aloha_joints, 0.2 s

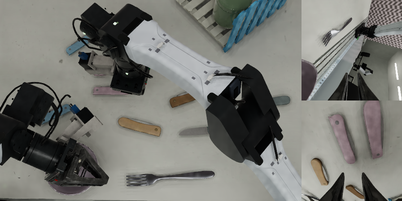R joints 47 140 126 -77 2 -28, 314 45 39, 0 -3 -100, 98 -21 0, 35. L joints -22 69 32 -52 66 -13, 90 101 118, -33 -85 -40, 5 -44 90, 20. Camera -2 -3 853, 32 1 -95, 1 -100 -1
[-0.380, 1.202, 0.558, -0.905, 1.145, -0.226, 0.21, 0.829, 2.451, 2.199, -1.341, 0.026, -0.495, 0.37]

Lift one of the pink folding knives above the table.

[-0.380, 1.202, 0.559, -0.905, 1.145, -0.226, 0.21, 0.843, 2.460, 2.224, -1.346, 0.007, -0.493, 0.38]
